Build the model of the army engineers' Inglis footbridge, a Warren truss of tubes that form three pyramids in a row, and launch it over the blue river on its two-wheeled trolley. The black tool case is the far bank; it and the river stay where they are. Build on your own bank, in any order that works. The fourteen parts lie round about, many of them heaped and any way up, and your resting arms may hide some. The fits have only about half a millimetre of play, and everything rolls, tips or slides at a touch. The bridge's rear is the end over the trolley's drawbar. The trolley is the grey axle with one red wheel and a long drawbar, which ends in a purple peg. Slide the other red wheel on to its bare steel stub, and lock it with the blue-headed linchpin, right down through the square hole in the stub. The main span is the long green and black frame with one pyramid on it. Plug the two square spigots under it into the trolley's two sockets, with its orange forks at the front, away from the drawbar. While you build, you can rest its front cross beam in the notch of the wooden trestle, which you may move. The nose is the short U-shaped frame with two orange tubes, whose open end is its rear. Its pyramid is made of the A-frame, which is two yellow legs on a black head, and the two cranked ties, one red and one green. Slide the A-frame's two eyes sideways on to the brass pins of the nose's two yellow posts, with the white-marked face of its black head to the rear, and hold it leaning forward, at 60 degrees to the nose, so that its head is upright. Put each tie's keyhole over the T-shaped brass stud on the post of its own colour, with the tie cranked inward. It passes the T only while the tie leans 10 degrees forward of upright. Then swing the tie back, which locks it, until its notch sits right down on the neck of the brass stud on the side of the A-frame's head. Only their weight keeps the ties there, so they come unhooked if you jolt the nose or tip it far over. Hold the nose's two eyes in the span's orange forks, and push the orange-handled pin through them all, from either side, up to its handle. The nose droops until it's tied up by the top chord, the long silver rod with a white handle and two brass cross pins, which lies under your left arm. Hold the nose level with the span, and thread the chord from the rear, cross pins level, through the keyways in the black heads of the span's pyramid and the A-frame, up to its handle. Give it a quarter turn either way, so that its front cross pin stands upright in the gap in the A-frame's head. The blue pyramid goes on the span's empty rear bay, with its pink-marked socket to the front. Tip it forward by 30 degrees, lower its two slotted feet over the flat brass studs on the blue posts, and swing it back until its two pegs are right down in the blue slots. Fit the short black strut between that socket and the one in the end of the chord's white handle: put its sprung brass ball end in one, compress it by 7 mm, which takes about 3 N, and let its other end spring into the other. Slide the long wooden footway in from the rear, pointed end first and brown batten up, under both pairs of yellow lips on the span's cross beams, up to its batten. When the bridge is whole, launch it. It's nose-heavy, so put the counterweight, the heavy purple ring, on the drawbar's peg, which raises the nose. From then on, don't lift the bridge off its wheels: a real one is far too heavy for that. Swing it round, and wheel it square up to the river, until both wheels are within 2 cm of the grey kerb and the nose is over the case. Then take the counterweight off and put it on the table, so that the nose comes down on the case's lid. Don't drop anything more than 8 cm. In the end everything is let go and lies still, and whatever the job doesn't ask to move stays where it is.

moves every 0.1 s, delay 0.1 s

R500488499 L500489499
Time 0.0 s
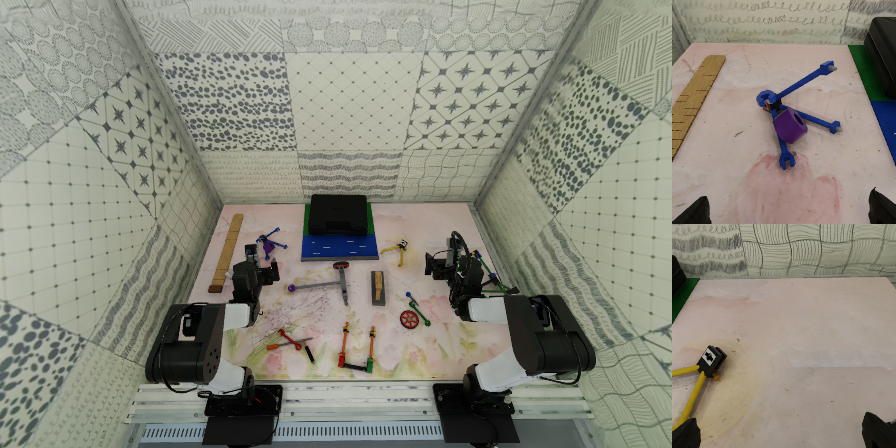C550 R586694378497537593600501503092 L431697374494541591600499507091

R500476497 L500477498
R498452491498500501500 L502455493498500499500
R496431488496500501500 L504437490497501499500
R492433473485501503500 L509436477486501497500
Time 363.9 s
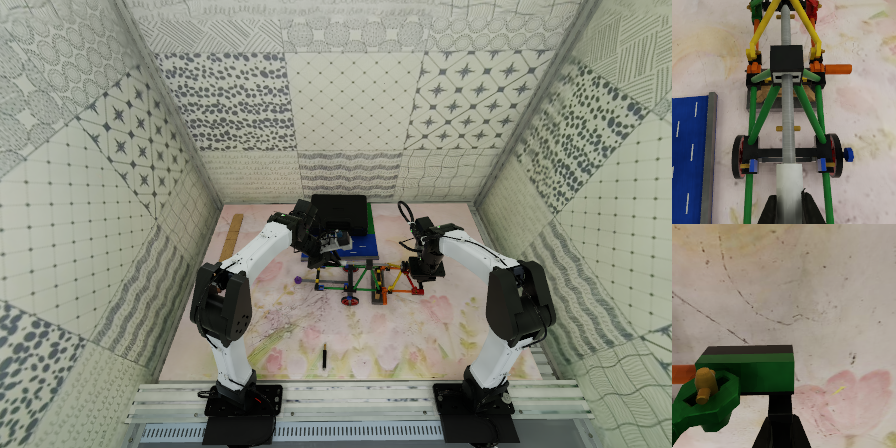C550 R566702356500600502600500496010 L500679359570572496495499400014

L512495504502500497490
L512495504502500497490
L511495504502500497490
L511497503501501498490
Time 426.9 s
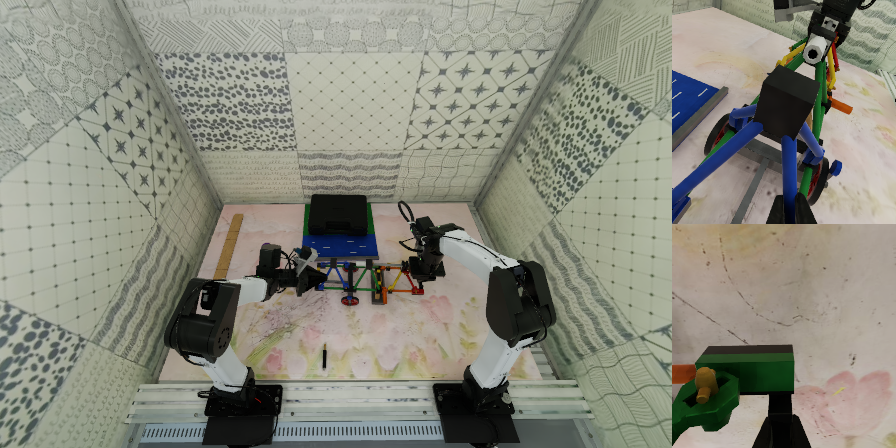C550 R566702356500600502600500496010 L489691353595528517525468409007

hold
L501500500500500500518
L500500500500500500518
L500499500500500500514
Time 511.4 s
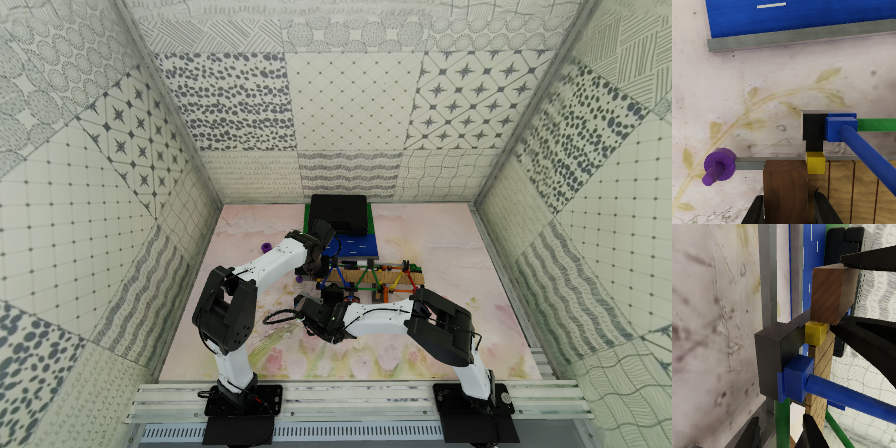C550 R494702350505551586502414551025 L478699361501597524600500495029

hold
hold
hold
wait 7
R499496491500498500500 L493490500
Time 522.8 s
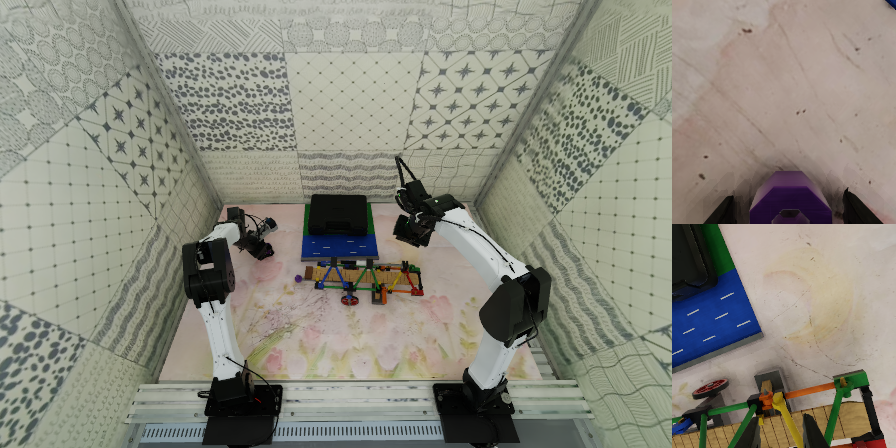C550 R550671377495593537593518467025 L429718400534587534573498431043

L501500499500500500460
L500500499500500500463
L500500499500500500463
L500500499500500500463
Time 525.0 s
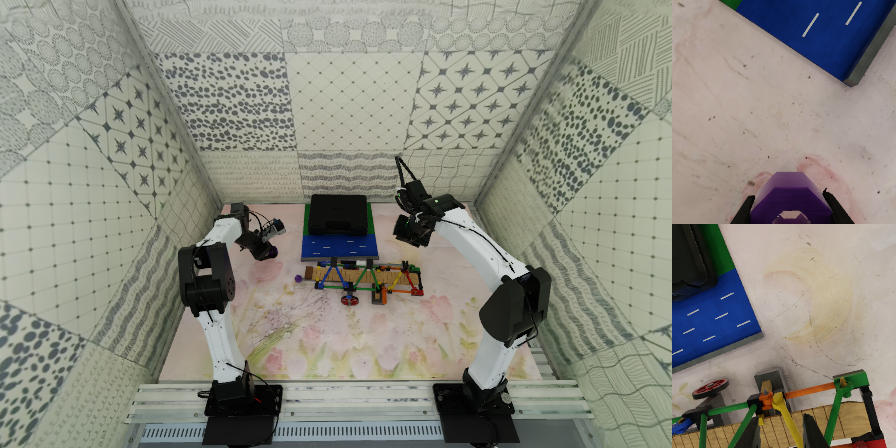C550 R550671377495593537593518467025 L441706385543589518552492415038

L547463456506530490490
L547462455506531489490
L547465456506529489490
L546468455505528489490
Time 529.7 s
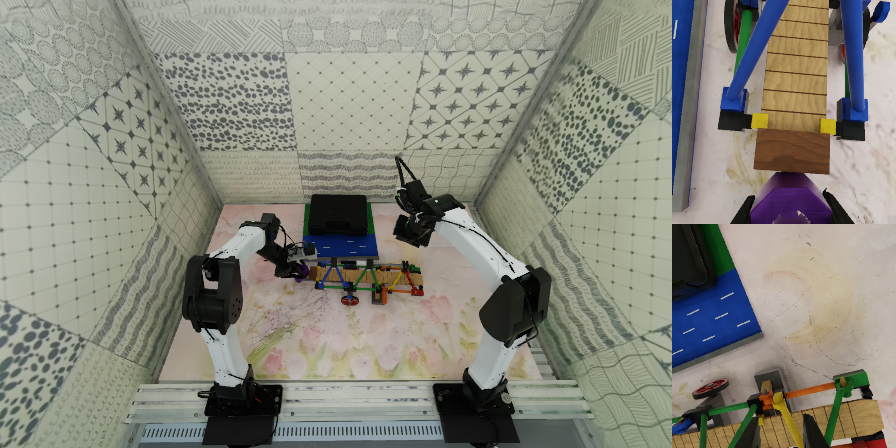C550 R550671377495593537593518467025 L470698362560580496503493400038

L507501498
L507501498
L506500498
L506500498
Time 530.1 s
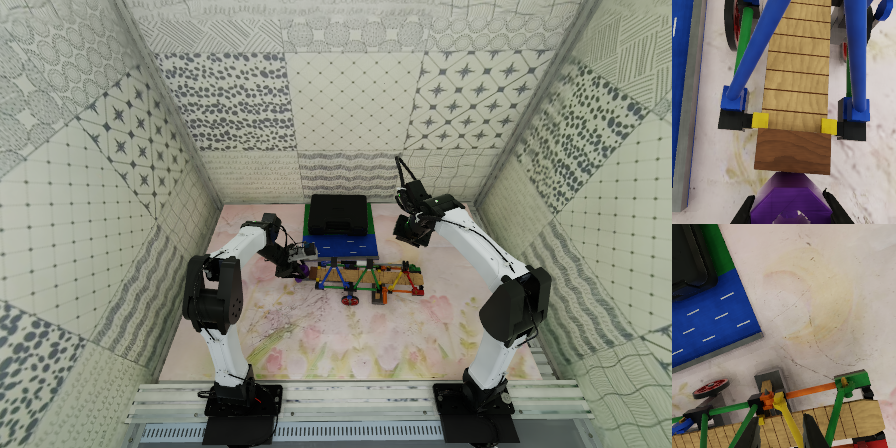C550 R550671377495593537593518467025 L470698362559581496503493400038

L506500498
L506500498
L505500498
L503498499
L501497500
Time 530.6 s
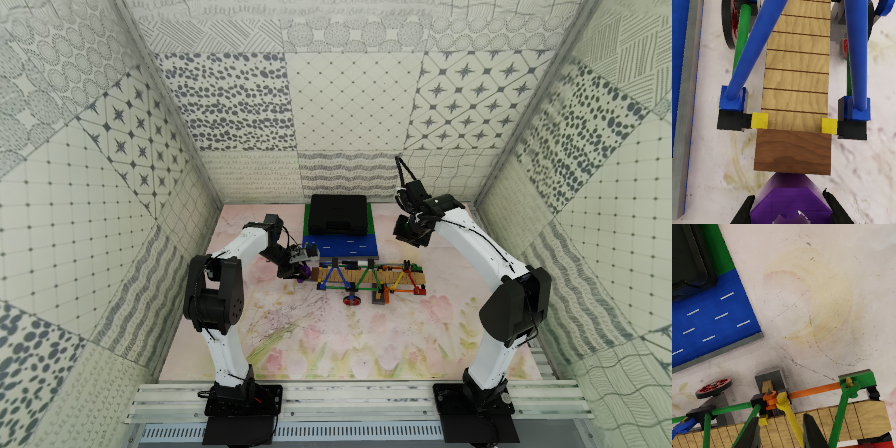C550 R550671377495593537593518467025 L472699361559581496503493400038

L500496500
L500497500
L500497500
L500497500
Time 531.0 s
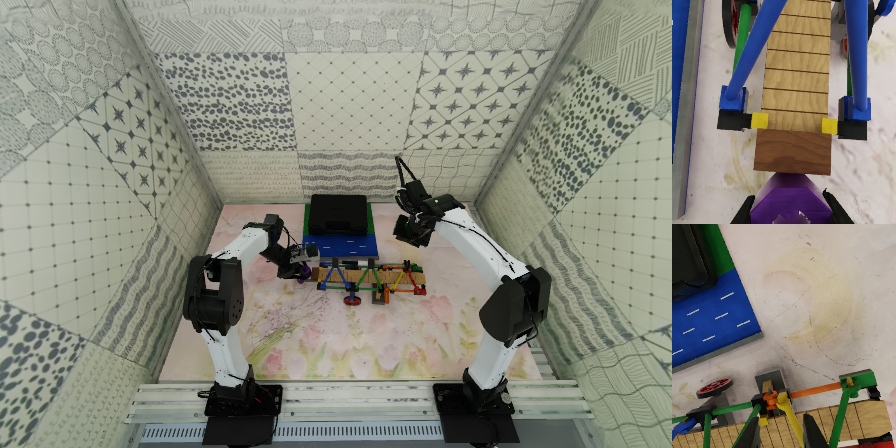C550 R550671377495593537593518467025 L472699361559581497503494400038

L500497500
L500498500
L501498500
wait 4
L496499500
L492499501
L489499501
L490499501
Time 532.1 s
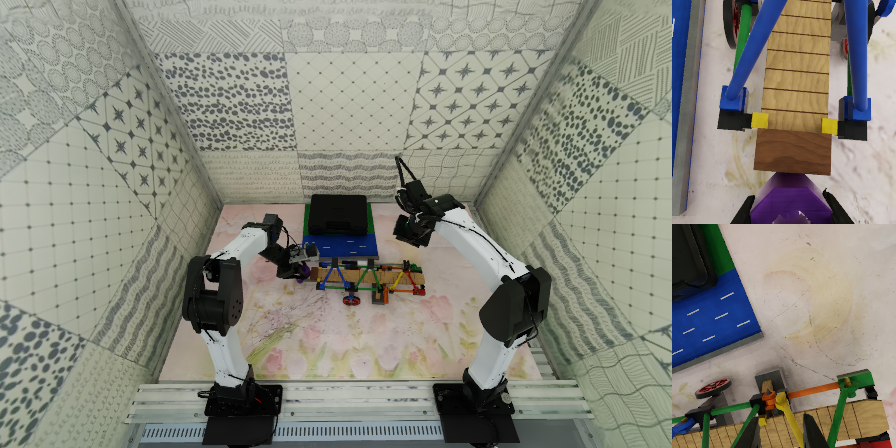C550 R550671377495593537593518467025 L470699361559581497504494400038

L490499501
L488500502
L487500502
L485500503
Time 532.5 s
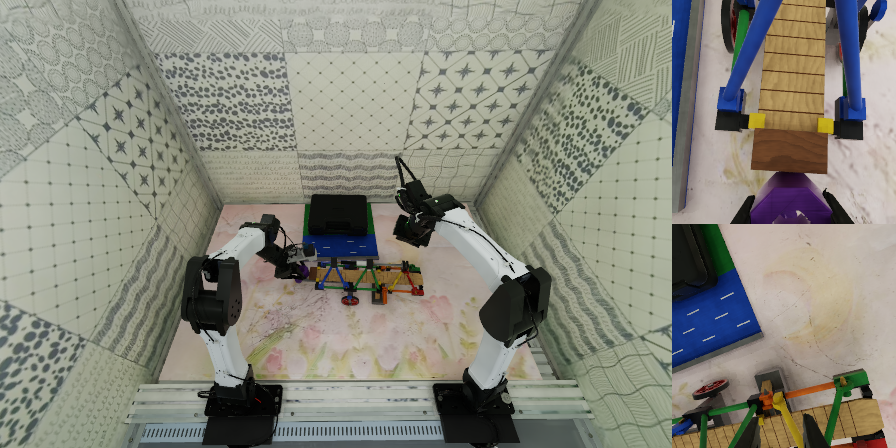C550 R550671377495593537593518467025 L470698361561579496502493400038

L486501504
L489501504
L491502504
L491502504
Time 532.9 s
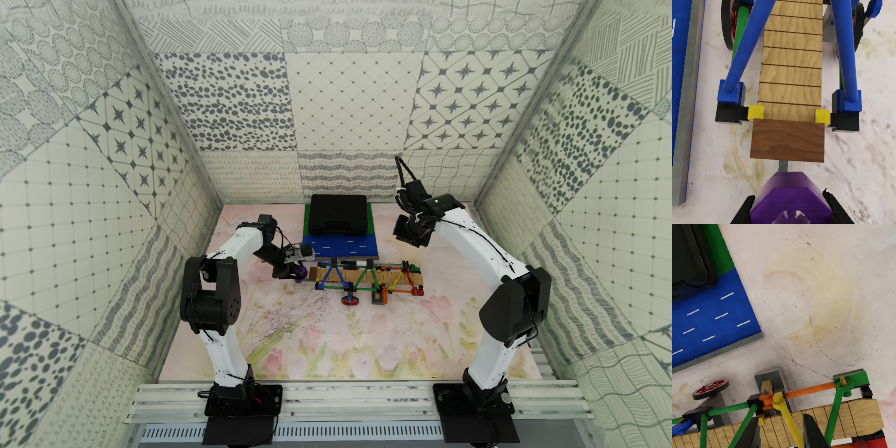C550 R550671377495593537593518467025 L468698361561579496502493400038

L491502504
L491502504
L492503504
L494504502
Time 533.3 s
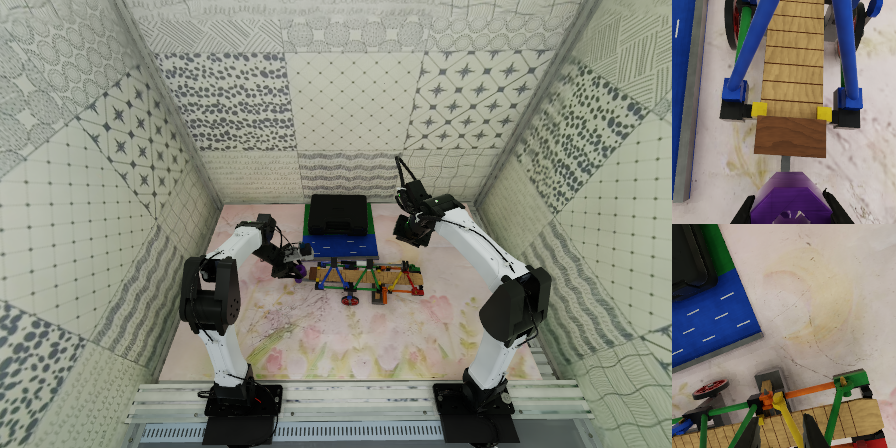C550 R550671377495593537593518467025 L467697362561579497502495400038

L496505501
L497506500
L497506500
L497506500
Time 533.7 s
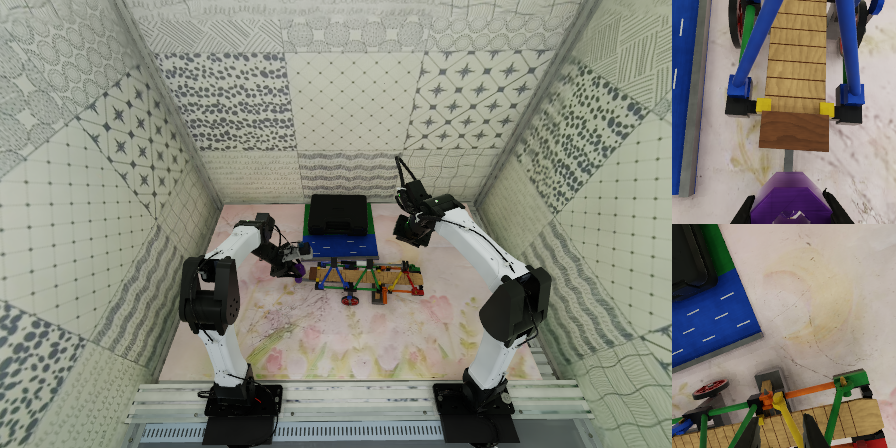C550 R550671377495593537593518467025 L467697362560580497502495400038

L498505500
L499504500
hold
hold
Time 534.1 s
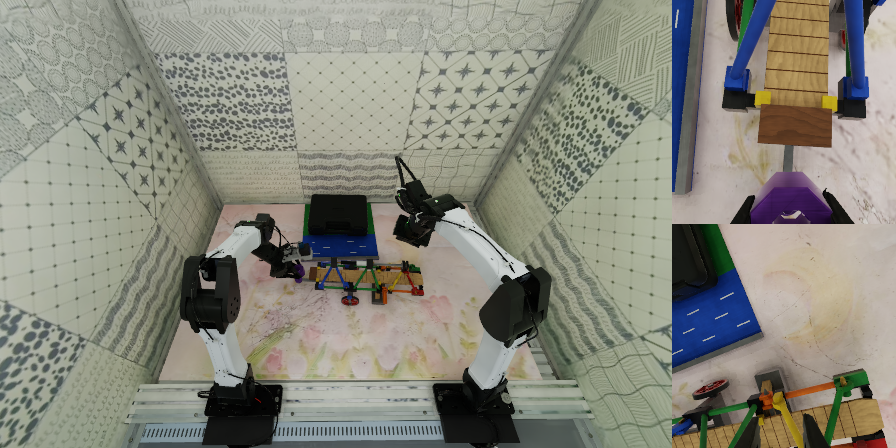C550 R550671377495593537593518467025 L466698362559580497502494400038

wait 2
L501502498501500502490
L502505497503500505490
L502506496503500506490
L500506497504500506490
L498502499504500505490
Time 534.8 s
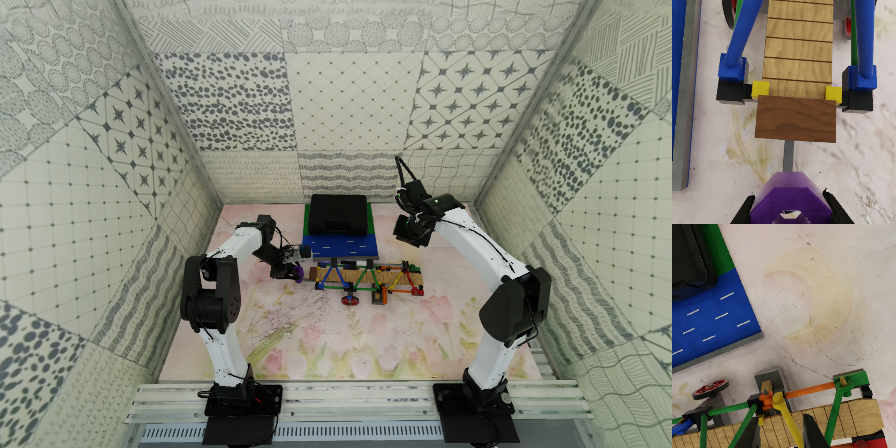C550 R550671377495593537593518467025 L466701361556583496502494400038

L498499501505499504490
L499497501504499503490
L500496499503499502490
L501495499503499501490
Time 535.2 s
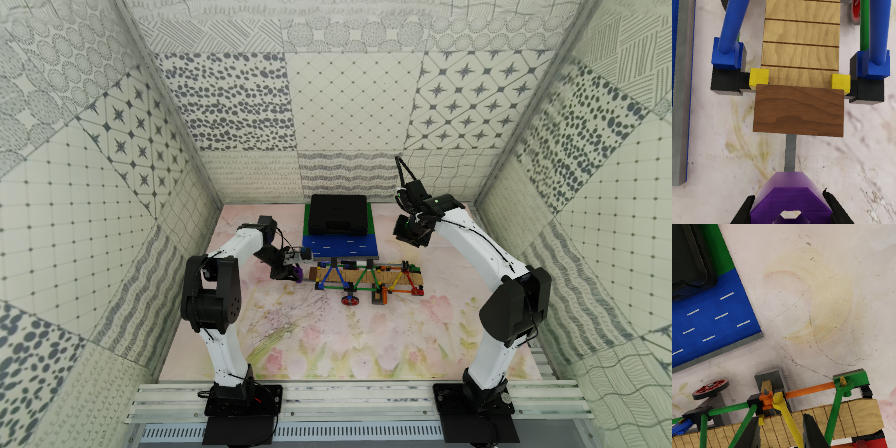C550 R550671377495593537593518467025 L464702362553585498502496400038

L502494498503500500490
L503494498503500500490
L503494498
L502496499
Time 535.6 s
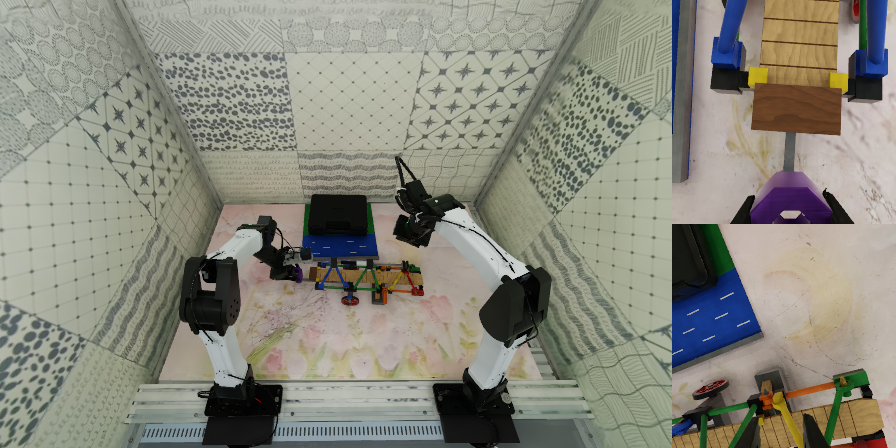C550 R550671377495593537593518467025 L465701362552585500502498400038

L501499500
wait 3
L500504500
L500507499
L499510499498500500490
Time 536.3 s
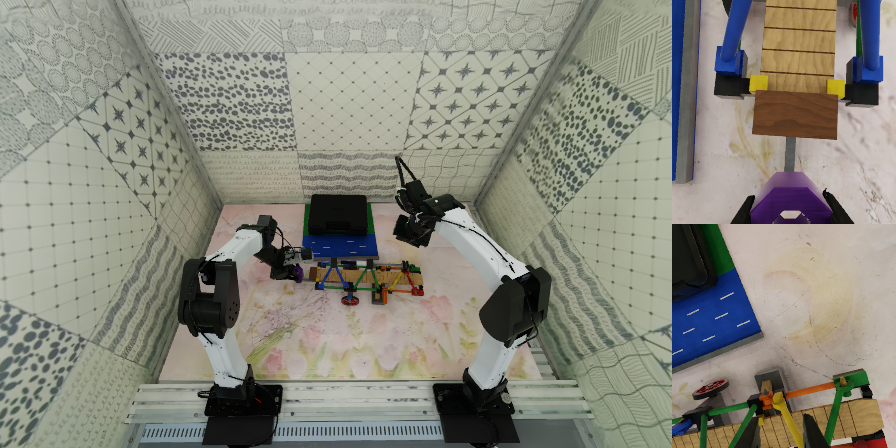C550 R550671377495593537593518467025 L465701361553585500503499400038

L499511500
L499511501
L498513501
L496515501
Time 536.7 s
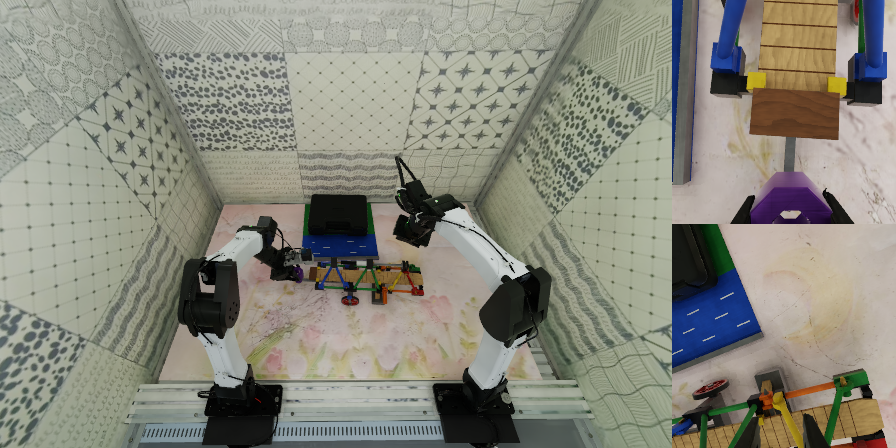C550 R550671377495593537593518467025 L465702361553585501503500400038

L495516501497499500490
L495518501
L495519500
L495517501
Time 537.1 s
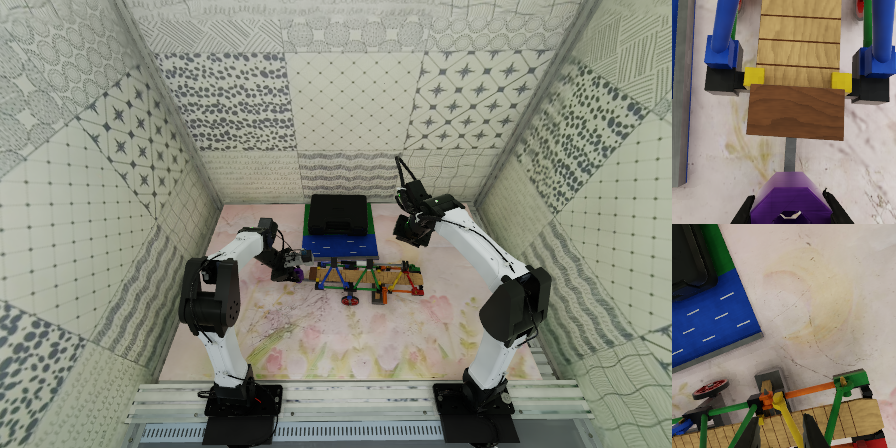C550 R550671377495593537593518467025 L465704361552585500503499400038

L495517501
L496517501
L496518500
L496518500
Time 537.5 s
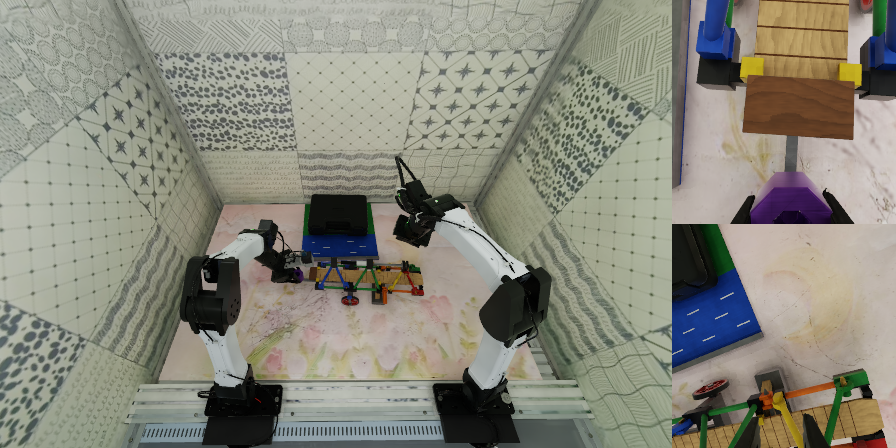C550 R550671377495593537593518467025 L465706362552585501503499400038

L496518500
L496518501
L496519500
L496520499
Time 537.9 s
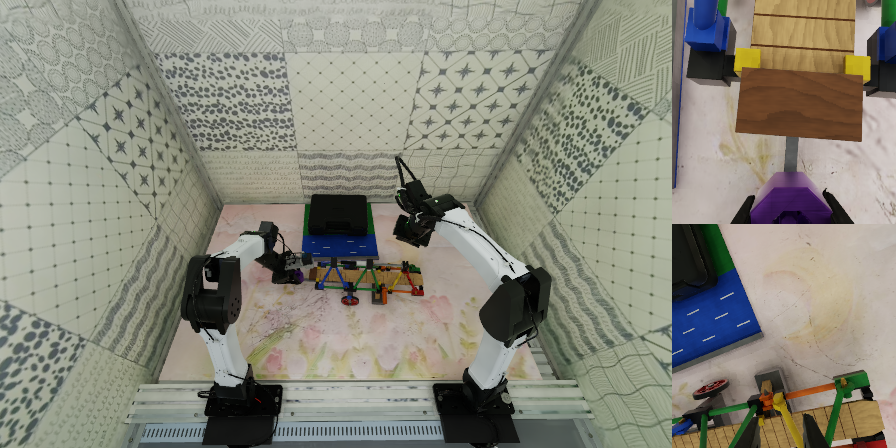C550 R550671377495593537593518467025 L465708362553585501503500400038

L498518499498500500490
L500514500
L500512499
L499512499
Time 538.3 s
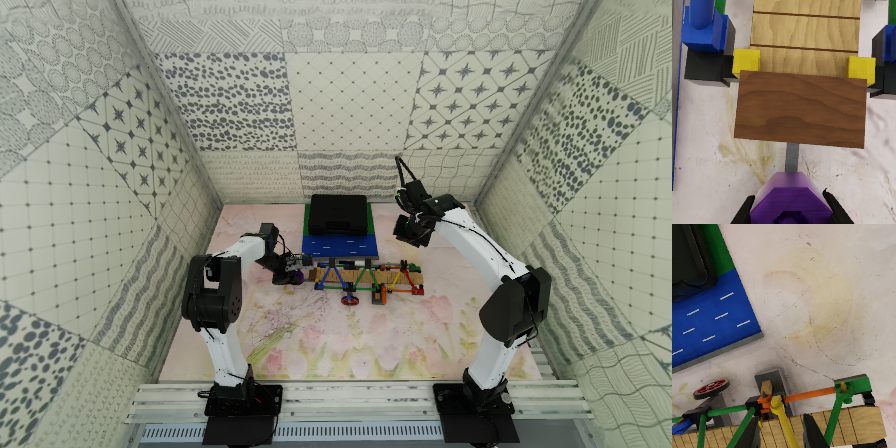C550 R550671377495593537593518467025 L465710362553585502503500400038

L498512498
L498512498
L499511498
L499511498
L499510498
L499507498
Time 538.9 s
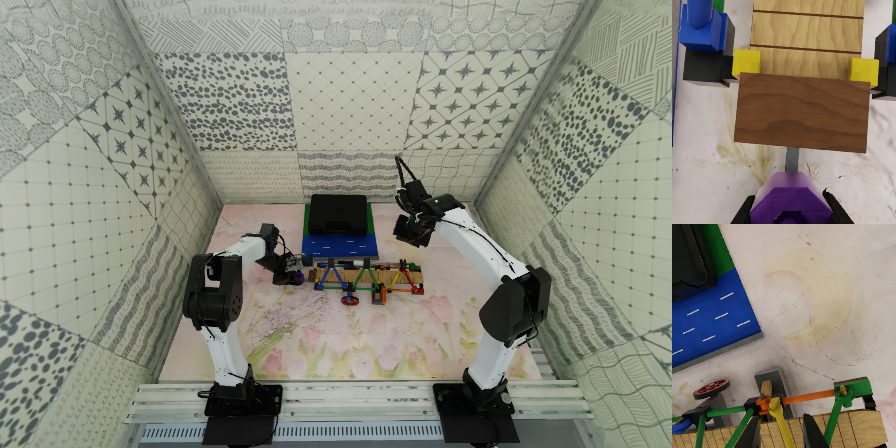C550 R550671377495593537593518467025 L465712362552585501503499400038

L499503498
hold
hold
hold
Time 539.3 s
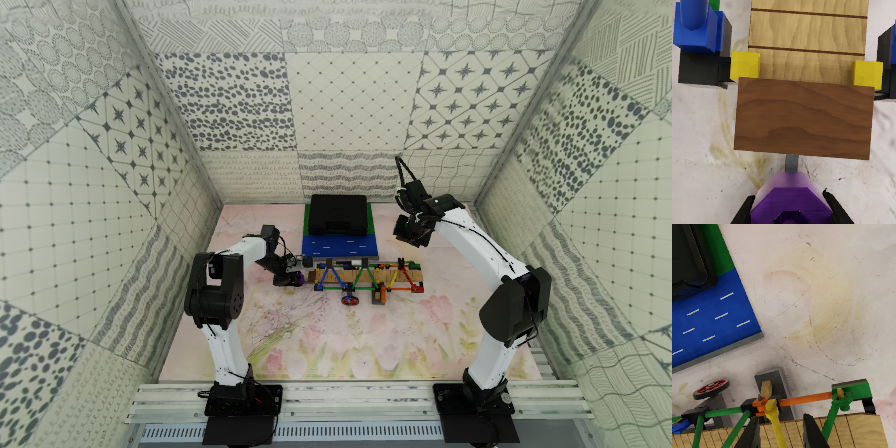C550 R550671377495593537593518467025 L465713362552585500503498400038

L500500499501500500514
L500500500501500500507
L500499500501500500506
L500497501
L500497502
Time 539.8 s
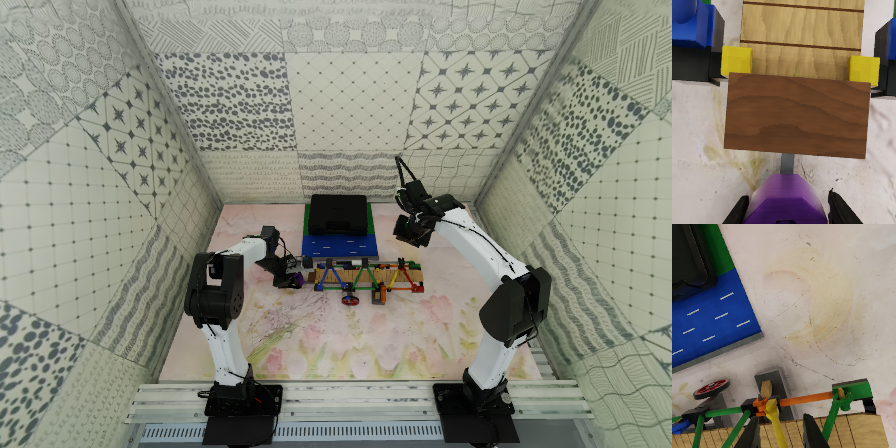C550 R550671377495593537593518467025 L465713361552585499503498400045

L500497502
L500497502
L500497501
L500497501
L500498501
L500498501
L500498501
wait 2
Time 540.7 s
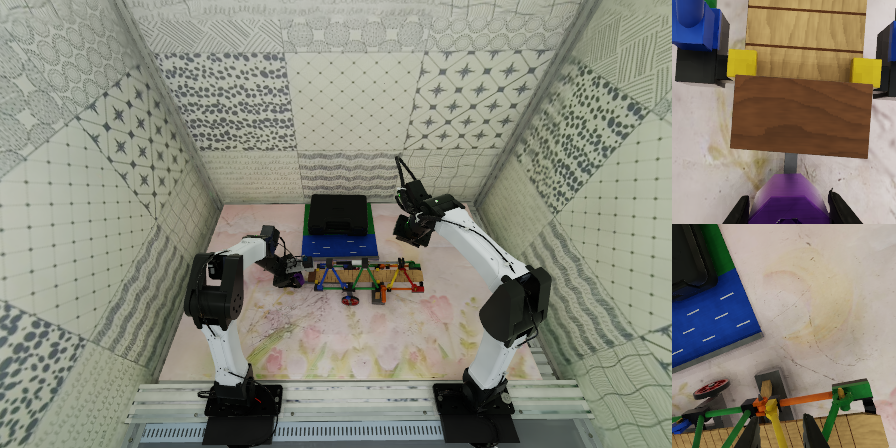C550 R550671377495593537593518467025 L465713362553585501503499400045

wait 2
L500500500499500500495
L500500500499500500495
L500500500499500500490
L500500500499500500490
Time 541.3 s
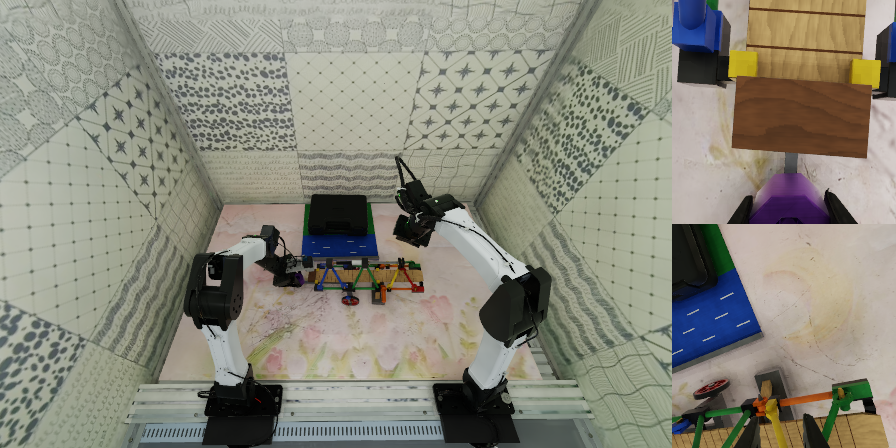C550 R550671377495593537593518467025 L465713362553585501503499400038

L500500500499500500490
L500500500499500500495
L500500500500500500495
L500500500500500500495
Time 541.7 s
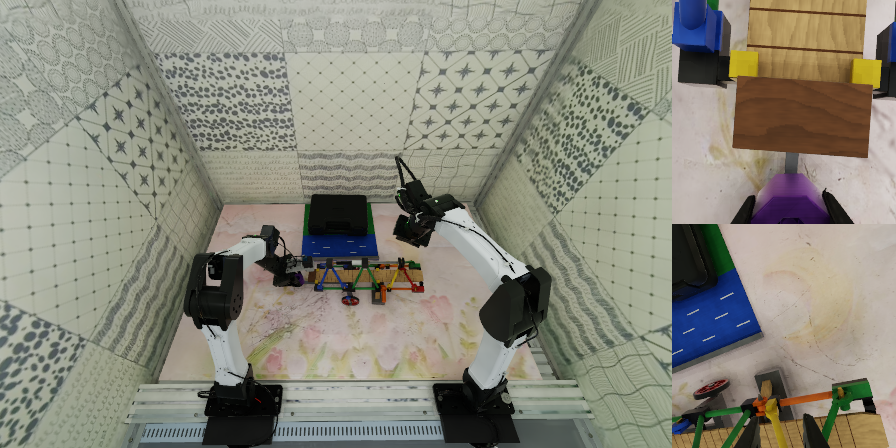C550 R550671377495593537593518467025 L465713362553585500503499400038

L500500500500500500505
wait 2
L493499502
L486497504
L482497504
L482499504
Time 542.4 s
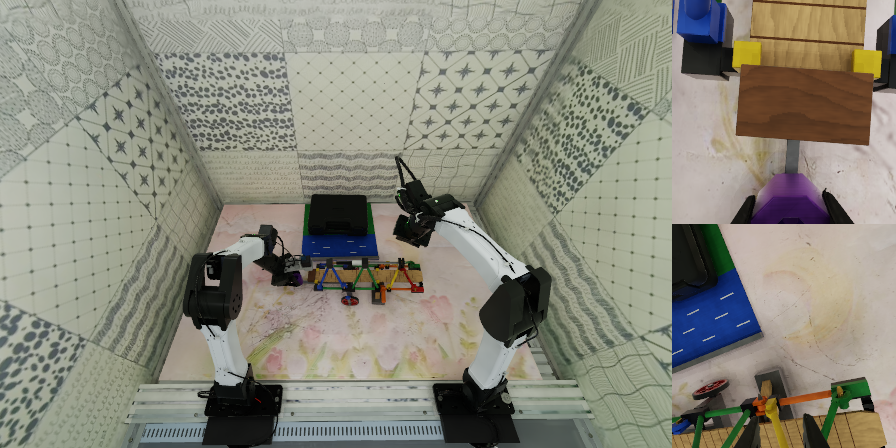C550 R550671377495593537593518467025 L462711363553585501504499400038

L485502497
L488504491499500500500
L491505486499498500500
L494506481499495500500
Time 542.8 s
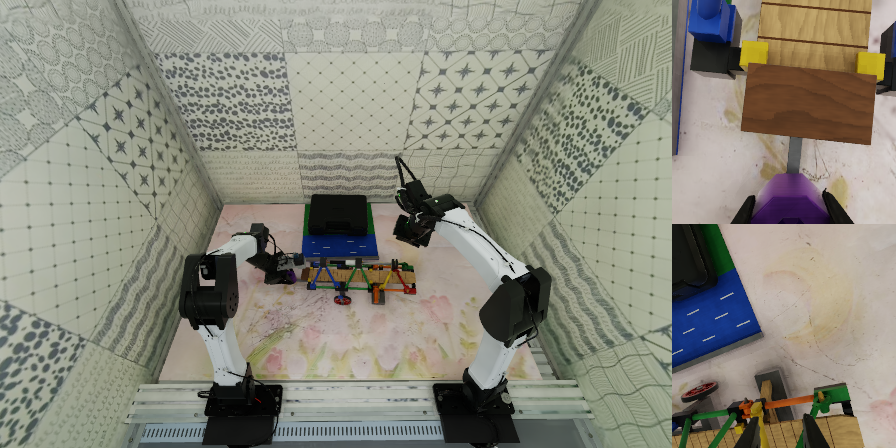C550 R550671377495593537593518467025 L457712362552585502505499400038

L499503477500494500500
L503499478502492500500
L504499478502490500500
L505500477502488500500
